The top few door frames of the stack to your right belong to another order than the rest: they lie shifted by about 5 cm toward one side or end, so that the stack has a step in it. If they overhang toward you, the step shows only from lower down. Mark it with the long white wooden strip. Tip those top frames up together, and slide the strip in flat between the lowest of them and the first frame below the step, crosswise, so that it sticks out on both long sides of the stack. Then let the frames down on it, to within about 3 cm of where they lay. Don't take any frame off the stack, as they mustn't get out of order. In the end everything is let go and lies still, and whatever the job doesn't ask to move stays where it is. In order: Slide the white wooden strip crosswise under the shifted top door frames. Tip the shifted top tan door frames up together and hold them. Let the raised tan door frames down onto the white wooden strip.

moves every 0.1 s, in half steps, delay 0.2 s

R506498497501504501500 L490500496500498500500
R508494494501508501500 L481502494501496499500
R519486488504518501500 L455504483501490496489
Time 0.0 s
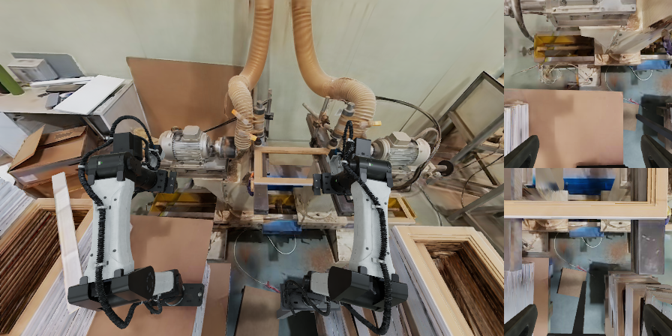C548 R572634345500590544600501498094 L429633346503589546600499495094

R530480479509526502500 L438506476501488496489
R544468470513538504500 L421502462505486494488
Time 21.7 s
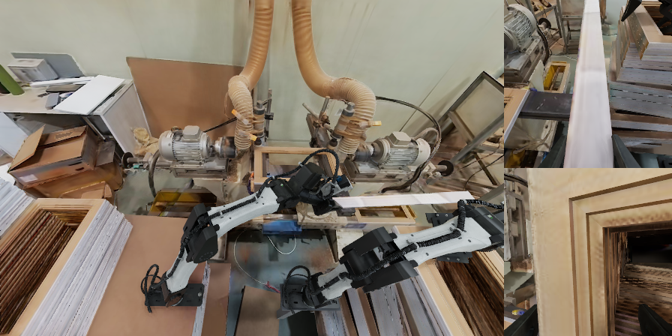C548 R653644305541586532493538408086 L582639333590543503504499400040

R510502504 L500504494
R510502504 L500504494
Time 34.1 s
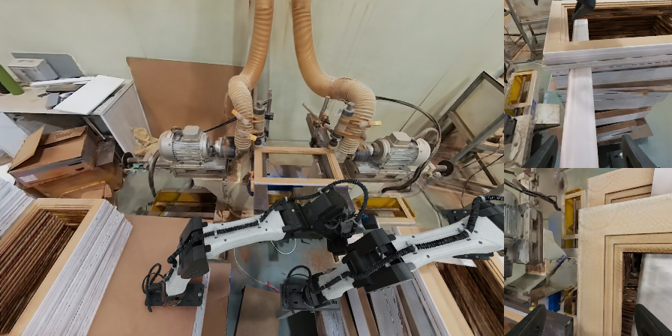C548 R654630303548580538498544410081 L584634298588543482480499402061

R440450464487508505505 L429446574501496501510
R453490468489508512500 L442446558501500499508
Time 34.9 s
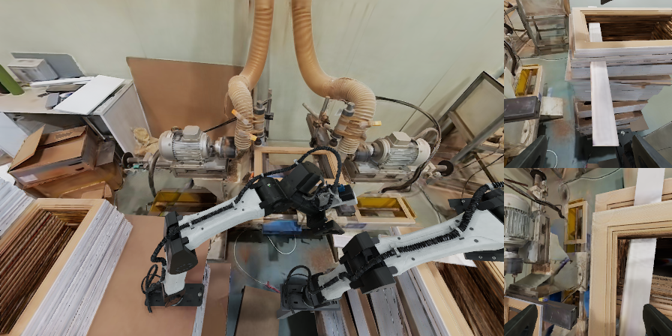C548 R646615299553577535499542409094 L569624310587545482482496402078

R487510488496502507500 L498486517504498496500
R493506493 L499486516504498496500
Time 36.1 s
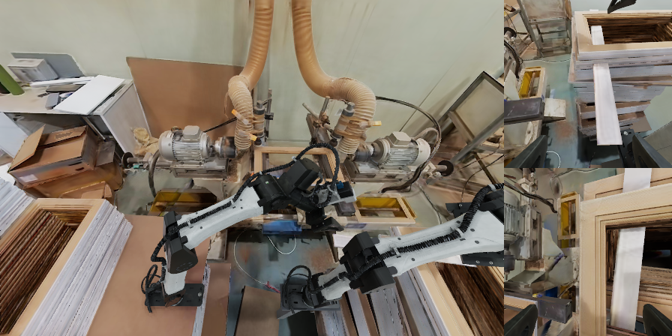C548 R644617297550581532496539408094 L569622311588544483482498402078

hold
hold
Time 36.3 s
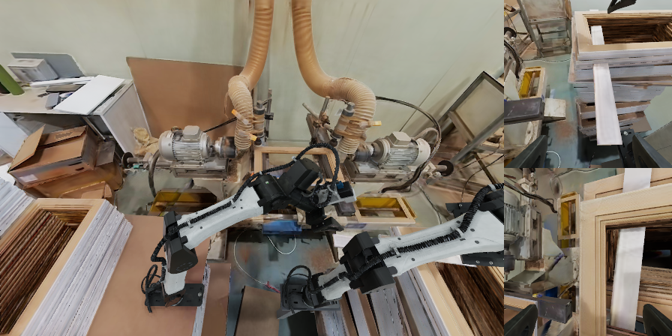C548 R644617297550581532496539408094 L569622311588544483482498402078

hold
hold
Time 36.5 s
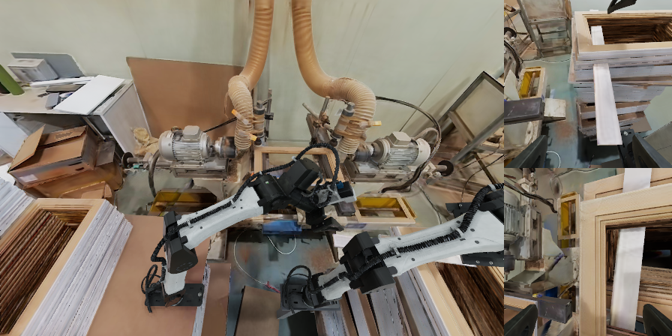C548 R644617297550581532496539408094 L569622311588544483482498402078

hold
hold
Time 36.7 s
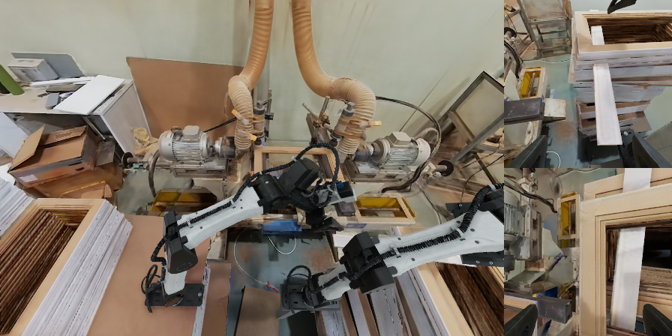C548 R644617297550581532496539408094 L569622311588544483482498402078

done
